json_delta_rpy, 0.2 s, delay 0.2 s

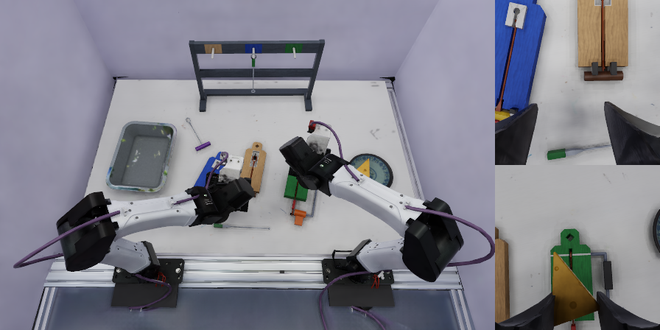R 279 -160 126, 70 -18 -69, -26 -96 -1, 44. L 212 68 78, 71 -12 -69, -17 -99 0, 73. Camera -148 8 966, 46 1 -89, 0 -100 -1

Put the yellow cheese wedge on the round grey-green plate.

{"right": {"position": {"x": 1.5, "y": -17.0, "z": 0.8}, "rotation": {"roll": 0.1, "pitch": -0.2, "yaw": -0.4}, "grip": 0.00}, "left": {"position": {"x": 2.0, "y": -6.1, "z": -8.4}, "rotation": {"roll": 0.1, "pitch": -0.8, "yaw": -0.7}, "grip": 0.86}}
